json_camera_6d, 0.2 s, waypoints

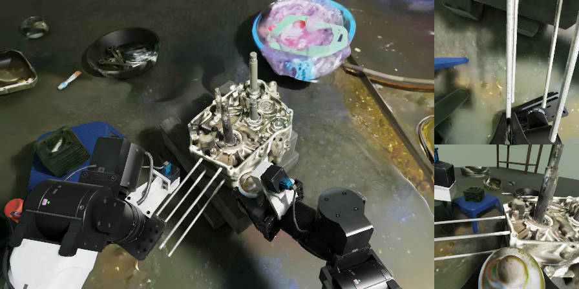R 54 78 543, -71 -41 57, 66 -67 34, 46. L -131 155 536, 7 35 93, 82 51 -26, 6. Camera 738, -8 -58 -81
{"right": {"position": [0.054, 0.078, 0.543], "rotation": [-0.238, -0.621, -0.747, 0.663, -0.666, 0.342], "gripper": 0.046}, "left": {"position": [-0.131, 0.155, 0.536], "rotation": [0.563, -0.787, 0.250, 0.823, 0.507, -0.256], "gripper": 0.006}}

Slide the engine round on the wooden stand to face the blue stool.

{"right": {"position": [0.053, 0.079, 0.542], "rotation": [-0.232, -0.623, -0.747, 0.662, -0.664, 0.348], "gripper": 0.001}, "left": {"position": [-0.104, 0.167, 0.523], "rotation": [0.544, -0.809, 0.225, 0.828, 0.472, -0.304], "gripper": 0.000}}
